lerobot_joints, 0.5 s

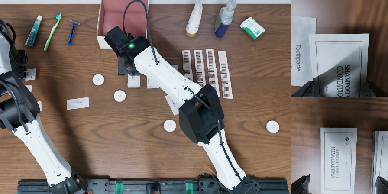R joints 41 138 126 -65 10 40, 418 66 78, 28 0 -96, -1 -100 0, 61. L joints 26 140 123 -72 -9 -69, 413 494 42, -7 15 -99, 99 11 -5, 46. Camera 30 35 891, 32 -1 -95, 0 -100 1
{"right_j1.pos": 41.2, "right_j2.pos": 138.1, "right_j3.pos": 126.0, "right_j4.pos": -65.1, "right_j5.pos": 10.5, "right_j6.pos": 40.0, "right_grip.pos": 65, "left_j1.pos": 26.3, "left_j2.pos": 140.4, "left_j3.pos": 122.7, "left_j4.pos": -71.5, "left_j5.pos": -9.3, "left_j6.pos": -68.7, "left_grip.pos": 50}

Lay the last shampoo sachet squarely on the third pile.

{"right_j1.pos": 35.5, "right_j2.pos": 121.8, "right_j3.pos": 99.6, "right_j4.pos": -56.7, "right_j5.pos": 8.0, "right_j6.pos": 34.1, "right_grip.pos": 66, "left_j1.pos": 18.8, "left_j2.pos": 128.6, "left_j3.pos": 111.1, "left_j4.pos": -67.6, "left_j5.pos": -8.2, "left_j6.pos": -56.3, "left_grip.pos": 44}
